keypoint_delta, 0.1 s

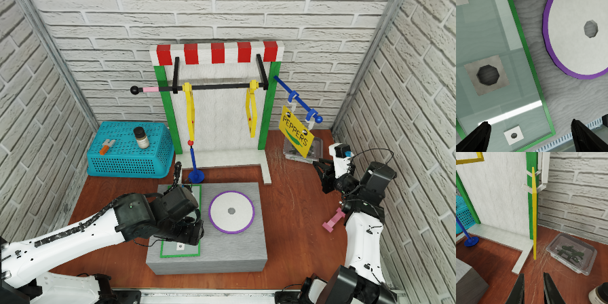R 289 635 463, -43 26 87, 90 0 44, 19. L -112 710 275, 29 93 25, 94 -22 -26, 82. Camera 903, 1 78 62, 100 -1 0

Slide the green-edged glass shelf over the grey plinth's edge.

R500500500496500498504500502 L502501485473523482455504448
